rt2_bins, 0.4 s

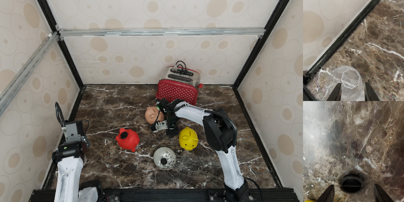R 338 -52 24, 1 0 -100, 99 12 1, 54. L 202 416 162, 44 48 -76, 62 -77 -13, 31. Camera -141 60 879, 64 0 -77, -1 -100 0

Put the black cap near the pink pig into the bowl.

0 128 128 123 128 128 128 114 128 128 128 128 128 128 167
